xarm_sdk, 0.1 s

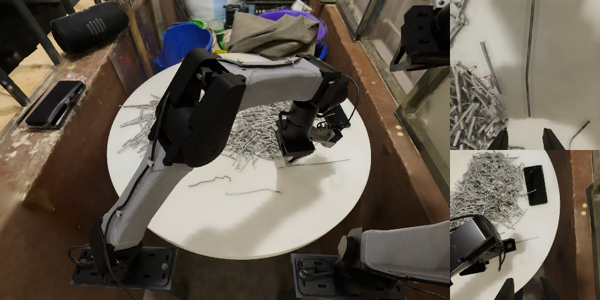R 273 -278 324, 48 -1 -87, -3 -100 0, 24. L 274 -137 51, 0 1 -100, -99 -16 0, 33. Camera -84 -2 549, 60 5 -80, 5 -100 -3
right.set_servo_cartesian([273.1, -277.9, 324.5, -180.0, -29.0, -1.6])
right.set_gripper_position(226)
left.set_servo_cartesian([274.3, -136.9, 50.9, 179.9, 0.4, -80.6])
left.set_gripper_position(305)

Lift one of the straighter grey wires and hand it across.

right.set_gripper_position(220)
left.set_servo_cartesian([269.1, -143.2, 28.5, 180.1, -0.3, -80.2])
left.set_gripper_position(304)
